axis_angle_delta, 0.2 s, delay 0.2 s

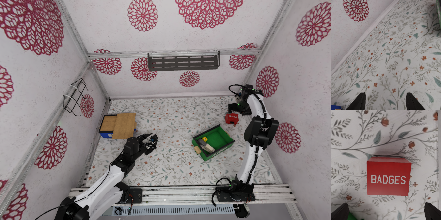R 471 -431 113, 21 -3 -98, -17 -99 0, 92. L 273 139 159, 75 -54 -38, -66 -58 -47, 52. Camera -115 52 888, 64 1 -77, -2 -100 -3

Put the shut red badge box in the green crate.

right position: 0.2 -0.4 -2.1; rotation: 0.02 0.10 -0.99 2.5; gripper: 9.2
left position: 0.0 0.0 0.0; rotation: 0.60 0.78 -0.16 0.1; gripper: 5.2
